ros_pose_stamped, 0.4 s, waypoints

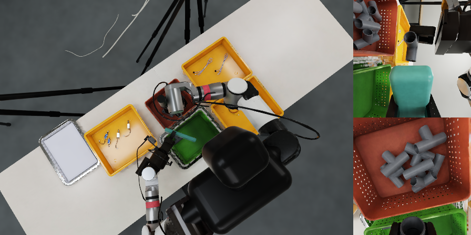R 392 -20 177, -1 -4 -100, -18 -98 4, 23. L 280 79 194, 56 -81 -18, 10 -15 98, 28. Camera 244 81 1271, 9 -6 -99, -58 -81 0
right_pose: {position: {x: 0.3919, y: -0.0196, z: 0.1767}, orientation: {x: 0.996, y: -0.089, z: -0.004, w: 0.020}}
right_gripper: {position: 0.0227}
left_pose: {position: {x: 0.2796, y: 0.0792, z: 0.1943}, orientation: {x: 0.733, y: 0.227, z: 0.192, w: 0.612}}
left_gripper: {position: 0.0279}

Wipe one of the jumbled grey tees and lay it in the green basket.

right_pose: {position: {x: 0.3920, y: -0.0197, z: 0.1769}, orientation: {x: 0.996, y: -0.089, z: -0.003, w: 0.020}}
right_gripper: {position: 0.0000}
left_pose: {position: {x: 0.3192, y: 0.0211, z: 0.1787}, orientation: {x: 0.731, y: 0.234, z: 0.197, w: 0.610}}
left_gripper: {position: 0.0000}
